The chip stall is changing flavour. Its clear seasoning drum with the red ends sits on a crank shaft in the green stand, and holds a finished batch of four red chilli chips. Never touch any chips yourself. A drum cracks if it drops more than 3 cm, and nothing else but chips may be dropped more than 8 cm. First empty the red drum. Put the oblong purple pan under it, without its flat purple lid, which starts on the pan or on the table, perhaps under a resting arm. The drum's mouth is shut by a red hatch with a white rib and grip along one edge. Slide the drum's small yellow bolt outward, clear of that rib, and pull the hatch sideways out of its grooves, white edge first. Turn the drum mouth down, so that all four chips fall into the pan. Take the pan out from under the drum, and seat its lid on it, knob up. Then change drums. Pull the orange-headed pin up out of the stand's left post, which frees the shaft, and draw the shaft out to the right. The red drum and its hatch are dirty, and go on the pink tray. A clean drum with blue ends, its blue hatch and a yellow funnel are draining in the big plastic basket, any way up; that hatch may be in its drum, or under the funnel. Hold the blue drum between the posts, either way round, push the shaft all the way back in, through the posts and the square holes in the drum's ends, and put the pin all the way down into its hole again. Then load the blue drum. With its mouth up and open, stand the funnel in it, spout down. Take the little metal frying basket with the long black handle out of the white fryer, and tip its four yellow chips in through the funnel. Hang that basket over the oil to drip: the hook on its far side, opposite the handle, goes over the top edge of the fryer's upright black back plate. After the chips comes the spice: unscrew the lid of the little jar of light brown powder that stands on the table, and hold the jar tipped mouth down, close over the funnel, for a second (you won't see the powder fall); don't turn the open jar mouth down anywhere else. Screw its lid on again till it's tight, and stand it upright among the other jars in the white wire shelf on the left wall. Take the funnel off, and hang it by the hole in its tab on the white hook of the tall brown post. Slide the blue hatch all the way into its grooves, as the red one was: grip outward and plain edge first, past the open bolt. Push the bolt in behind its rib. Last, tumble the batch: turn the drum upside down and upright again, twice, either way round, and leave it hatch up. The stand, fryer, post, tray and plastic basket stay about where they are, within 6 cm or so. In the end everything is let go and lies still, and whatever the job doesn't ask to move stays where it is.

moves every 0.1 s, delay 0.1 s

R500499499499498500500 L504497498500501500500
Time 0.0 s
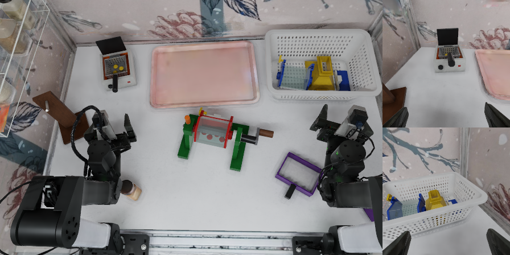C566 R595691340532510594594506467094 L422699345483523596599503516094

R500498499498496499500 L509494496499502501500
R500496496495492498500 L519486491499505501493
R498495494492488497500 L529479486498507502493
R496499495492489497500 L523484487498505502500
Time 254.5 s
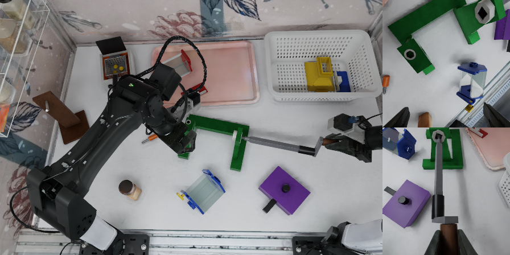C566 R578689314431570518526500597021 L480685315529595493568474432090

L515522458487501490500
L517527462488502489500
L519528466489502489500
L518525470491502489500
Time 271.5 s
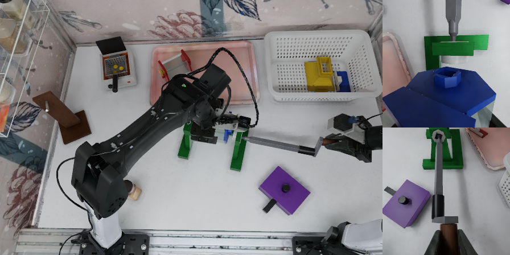C566 R578689314431570518526501597021 L504693330524596512475518405076

L498522499499499507490
L499525498499499507490
L499526498499499507490
L499525498498499506490
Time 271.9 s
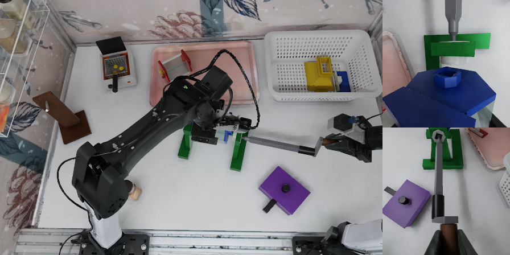C566 R578689314431570518526501597021 L504694331522597514475519405076

L499523498498499506490
L499521498498499506490
L499520498498499506490
L499520498497499505490
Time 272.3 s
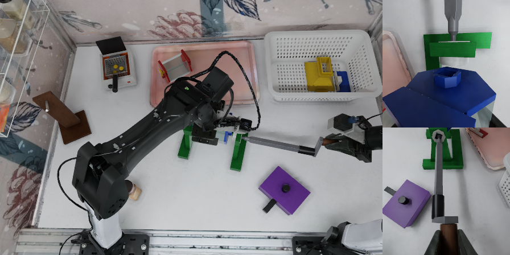C566 R578689314431570518526501597021 L504694331521597514475520405076

L499520498497500505490
L499520498497500505490
L499520498497500505490
L499520498497500505490
L499520498497500505490
L499518498497500505490
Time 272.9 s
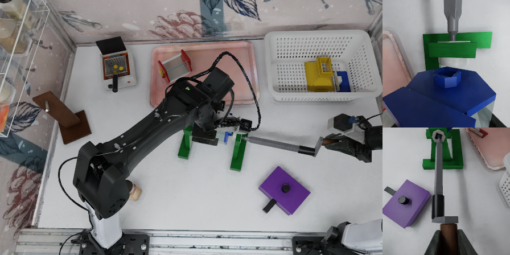C566 R578689314431570518526501597021 L504696330520597514475519405076

L499511498498499503490
L499504498
L499500498
L499500498
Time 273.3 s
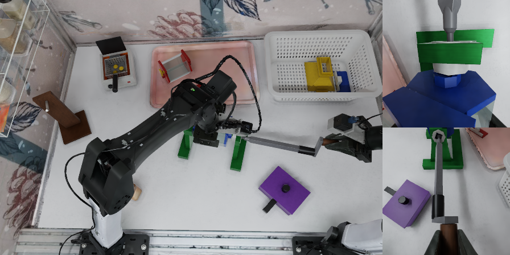C566 R578689314431570518526501597021 L504699330517598512474516405076

L499500498
L499500498
L499500498
L499500498
L499500498
L499500498
L499500498
hold
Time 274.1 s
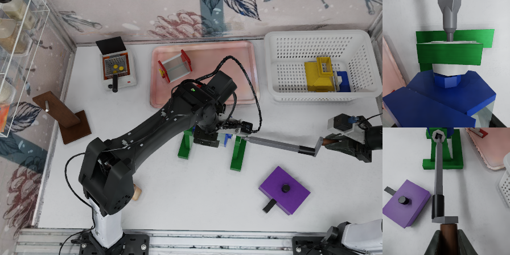C566 R578689314431570518526501597021 L504700330517598512475516405076

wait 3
R499500500 L500498500
R498500500 L501497499
R496500501 L501497499
R494501501 L501497499
R491501501 L501497500
R490502501 L501497500
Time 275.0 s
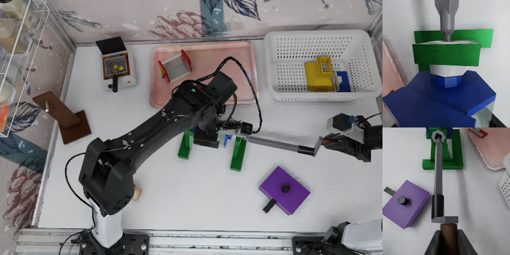C566 R577689314431570518526501597021 L504700330516598512475516404076

R492501501 L501497500
R493500500 L501497500
R493500500 L501497500
R493500499 L501497500
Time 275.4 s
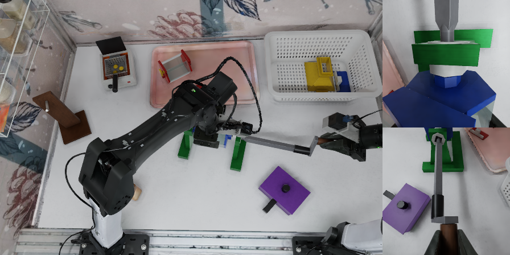C566 R575689315430570518526501597021 L504700330516598512475515404076

R494500500 L501497500
R494500500 L501497501
R495500500 L501497501
R496500499 L501497501
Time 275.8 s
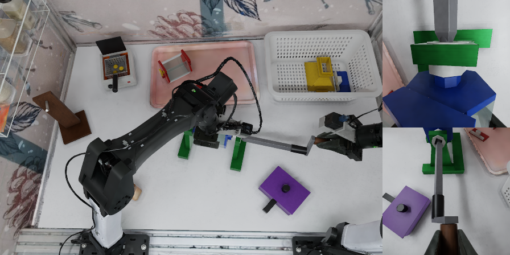C566 R573690315430569518526501597021 L504700329516598511475515404076

R498500499 L501497501
L501497501
L501497501
R499500498 L501497501
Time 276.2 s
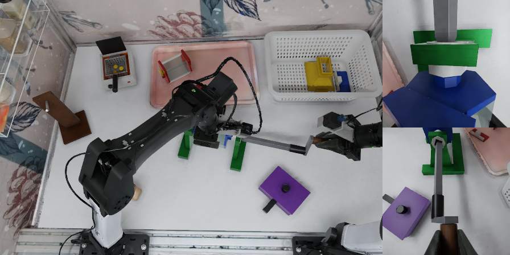C566 R572690316430569518526502596021 L504700329516598511475515404076

L501497501
L501497501
L501497501
L501497501
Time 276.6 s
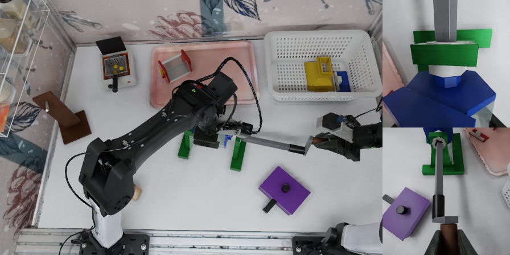C566 R572689315431570519526501596021 L504700329516598511475515404076

L501497501
L501497501
L501497501
L501497501
L501497501
L501497501
L501497501
L501497501
L500498501
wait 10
R499500500500500500507
R498500501
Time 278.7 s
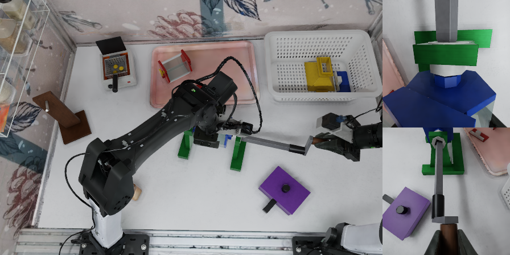C566 R572689315431570519526500596021 L504699330516598512475516404076

R494500502
R490498503
R486497505
R482495506501501503500
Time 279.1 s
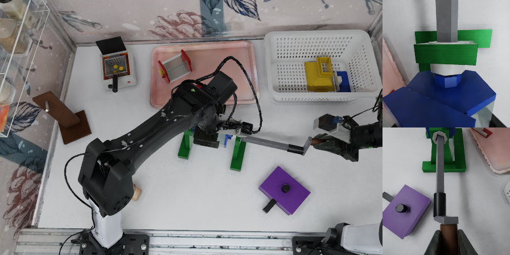C566 R571691315433573517525500597021 L504699330517598512475516405076

R480495506501501504500
R479494506500501505500
R478493506500501506500
R477492506501501506500
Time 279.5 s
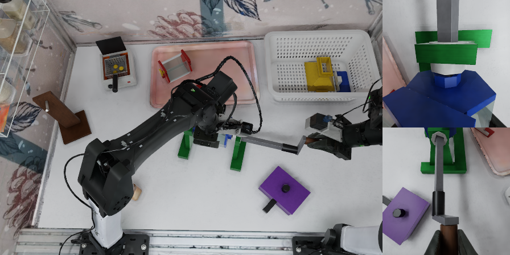C566 R567692316436575517525500597021 L504699330517598512475516405076

R480492505501501507500
R477491504500501509500
R475492504499500511500
R473492504499500512500
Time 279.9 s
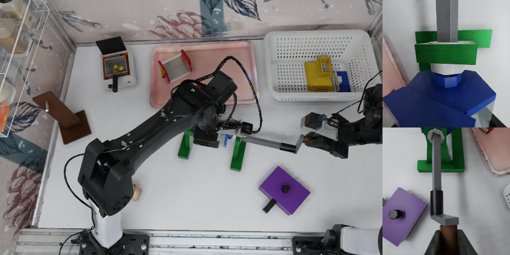C566 R567692317440577519526498596021 L504699330517598512475516405076

R473491504500500512500
R470491504500499514500
R467490503499498515500
R467489502499498516500
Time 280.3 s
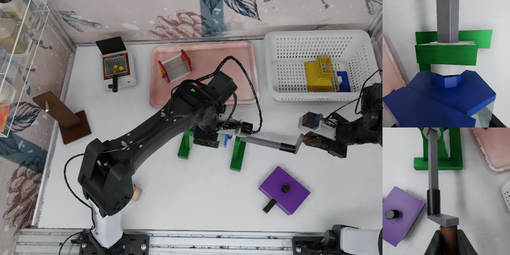C566 R567692318443579520528496596021 L504699330517598512475516405076

R467488502499498516500
R468488502499498517500
R468487501499497517500
R468487501499497517500
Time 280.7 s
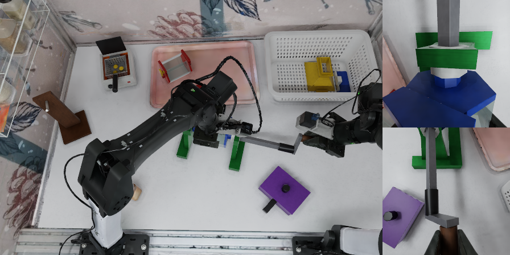C566 R566693319444580520529496596021 L504699330517598512475516405076

R468486500499497518500
R468486500499497518500
R468486500499497518500
R468486500499497518500
R468486500499497518500
R468486500500497518500
R468486500500497518500
R468486500499497518500
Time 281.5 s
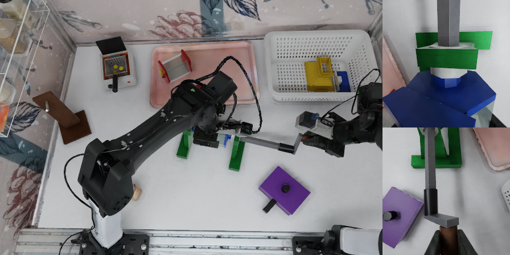C566 R566693319445581520529496596021 L504699330517598512475516405076

R468486500499497518500
R468486500499497518500
R468486500499497518500
R500500500500500500500
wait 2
R498499500
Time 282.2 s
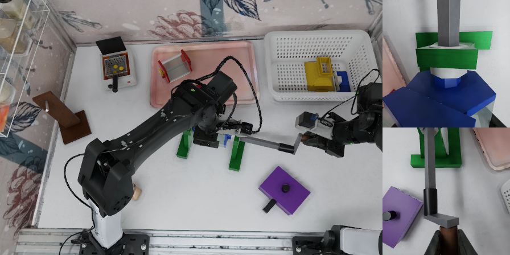C566 R566693319445581521529495596021 L504699330517598512475516405076

R498499500
R498499500
hold
R499500500500500500500
R500500500
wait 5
R499499500500500501490
L499500500
R497497500500500504490 L498500500500501500490
R496495500500499507490 L498500500
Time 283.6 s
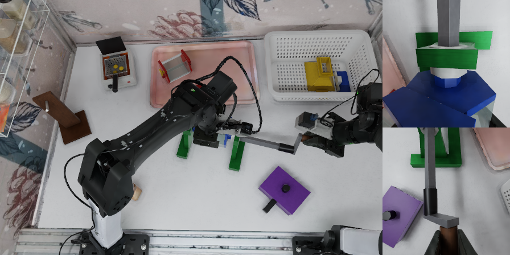C566 R566693319445581521528495596021 L504699330517598512475516405076

R494493500499499510490 L498500499
R491490500499498513490
R489488501499498516490
R487486501498498517490
R487485504499498516490
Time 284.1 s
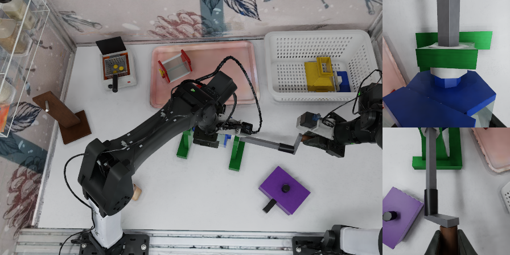C566 R566693319442579520528496596020 L504699330517598512474516405076

R488485506499499514490 L499500498
R488485507500499513490 L499500498
R489485509501499512490 L499500498
R488485507502499512490 L499500498
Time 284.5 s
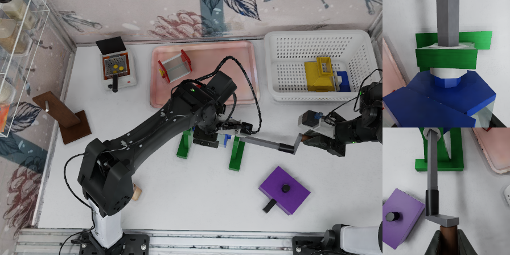C566 R566693319440578517527500596020 L504699330517598512474516405076

R488485504502500512490 L499500498
R487485501503500512490 L498500499
R487485498503500511490 L498499499
R486486496503500511490 L498498499
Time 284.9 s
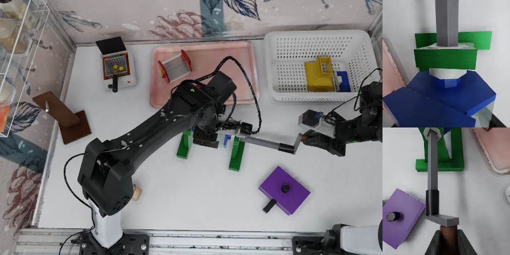C566 R566693319439578517527500596020 L504699330517598512474516405076

R486486493502500512490 L498498499
R486486491501500512490 L498498499
R485486489500500512490 L498498500
R485487487499499511490 L498498499
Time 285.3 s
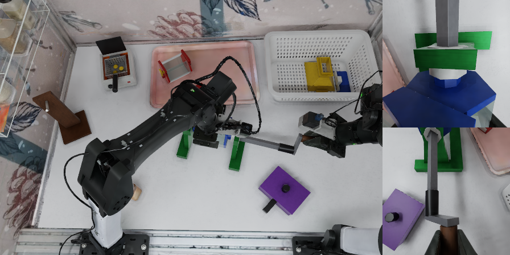C566 R566693318439577519527497596020 L504699330517598512474516405076

R484487484498499511490 L498498499
R484488482497499512490 L498498499
R484489481497499512490 L498498499
R484489483496499512490 L498497500
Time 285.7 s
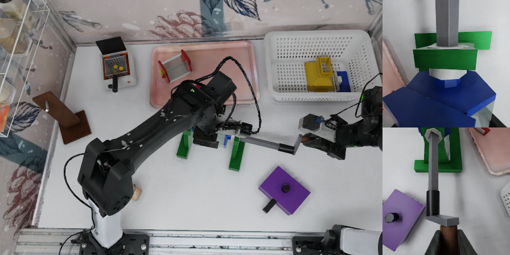C566 R566692317440577522528494596020 L504699330517598512474516405076

R484490485494499512490 L498497499
R485491489494499512490 L498497500
R486491492494498512490 L498497500
R487491495494498512490 L498497500
R487491498494498512490 L498498499
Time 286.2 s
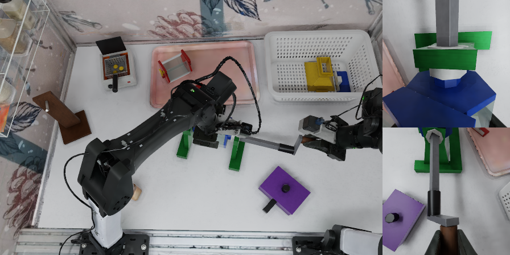C566 R565692317440576523528493596020 L504699330517598511474516405076

R488490500495499512490 L499498499
R488490503496499511490 L499498499
R489490505497499511490 L498498500
R489490507498499511490 L498498500
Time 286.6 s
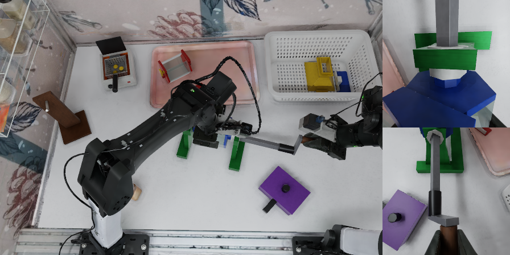C566 R565692317439576520528497596020 L504699330517598511474516405076

R489490507499499510490 L498498500
R489490508500499510490 L498498500
R489490507501500510490 L498498500
R489490507501500510490 L498498500
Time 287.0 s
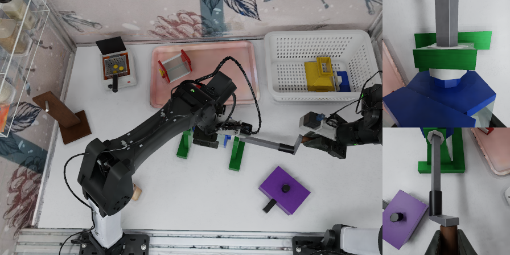C566 R565692317438576518527500596020 L504699330517598511474516405076

R489490507501500510490 L499498499
R489490507501500510490 L498498499
R489490507501500510490 L498498500
R489490507501500510490 L498498500
R489490507501500510490 L498498500
R489490507502500509490 L498498500
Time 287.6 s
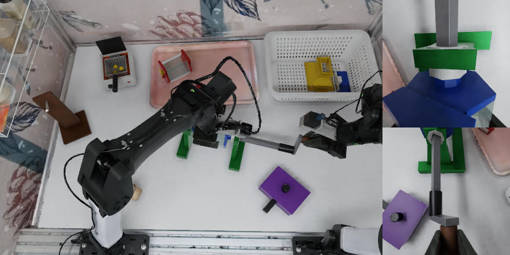C566 R566692317438576517527500596020 L504699330517598511474516405076

R489490507502500509490 L498498500
R489490507502500509490 L499498499
R489490506502500509490 L499498499
R489490507502500509490 L499498500
R489490507502500509490 L498499500
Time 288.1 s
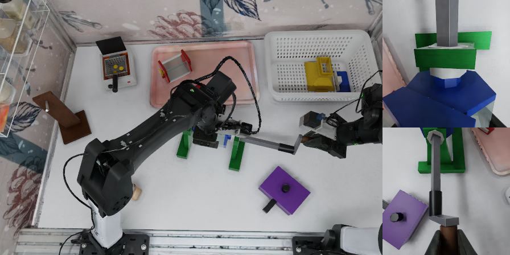C566 R566692317438576517527500596020 L504699330517598512474516405076

R489490507502500509490
R489490507502500509490
R490490506502500509490
R489490507502500509490
R489490507502500509490
R489490507502500509490
R489490506502500509490
R489490506502500509490
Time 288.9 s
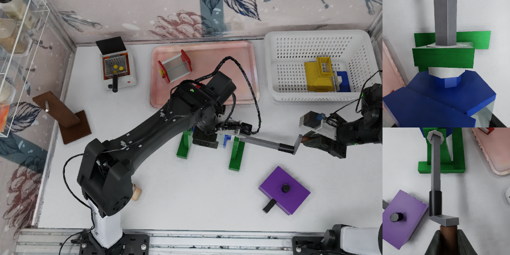C566 R566692317438576517527500596020 L504699329517598511474516405076

R490490506502500509490
R490490506502500509490
R490490506502500509490
R490490506502500509490
R490490506502500509490
R489490506502500509490
R489490506502500509490
R490490506502500509490
R490490506502500509490
R490490506502500509490
R489490506502500509490
R489489506502500509490
R490489506502500509490
R490489506502500509490
R488488506502500509507
R487486506502500509500
R484484507502500509500
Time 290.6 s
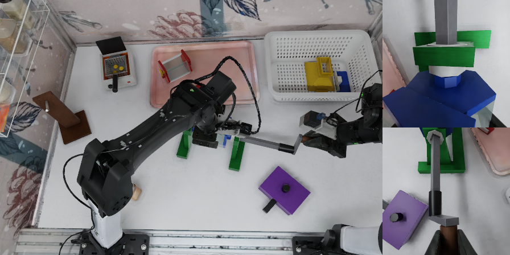C566 R566692318437576517527501596020 L504699329517598512474516405076

R481483508502500509500
R480482508502500509500
R481484508503500508500
R483485508503500507500 L502500500
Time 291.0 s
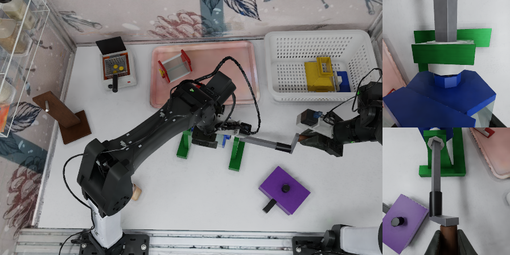C566 R563691318436575516527502596021 L503699329516598512474516405076

R481485508503500507500 L502500500
R480485508504500508500 L502500500
R479485507504499508500 L502500500
R480484507504499509500 L503500500
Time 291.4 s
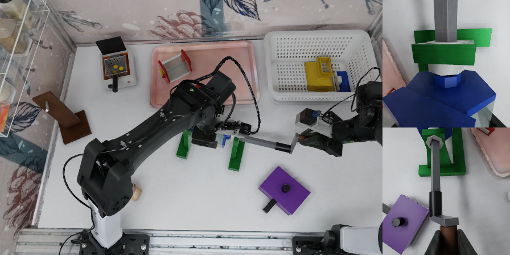C566 R563692318438576516528503596021 L503699330515598512474516405076

R480484507504499509500 L503500500
R480484507505498509500 L503500500
R480484507505498509500 L503500500
R480484507505498509500 L503500500
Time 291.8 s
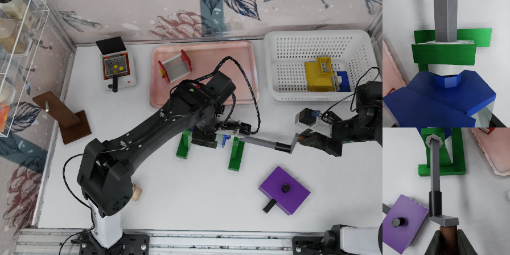C566 R563692318438577516529503596021 L503699330515598512474516405076

R480484507505498510500 L503500500
R480484507505498510500 L503500500
R480484507505498510500 L503500500
R480484507505498510500 L502500500
R480484507505498510500 L502500500
R480484507505498510500 L502500500
R480484507505498510500 L502500500
R480484507505498510500 L502500500
R500500500500500500500 L502500500
L503500500
L503500500
R499499502 L502500500
R499499501 L502500500
R500500501 L502500500
R500500500500500500500 L502500500
L502500500
L502500500
L502500500
L502500500
L502500500
L502500500
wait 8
R499499501
R498498501501500501500
R496495502502500503500
R493492502503499505500
R490489503504499506500
R487486504505499508500
R482485505505499509500
R478484505505498510500
R472485506505498510500
R467486507505499510500
R463486508504499511500
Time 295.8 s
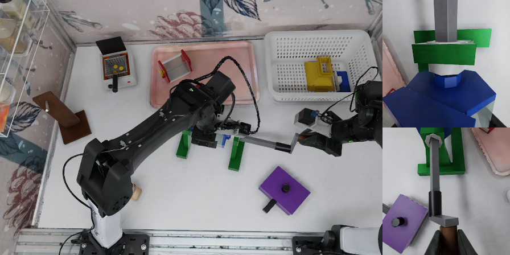C566 R563692318440578517529502596021 L503699330516598512474515405076

R458486508503498512500 L502499500
R455486508503497514500 L504500499
R452486508503497516500 L506500498
R449485507503496517500 L508500498
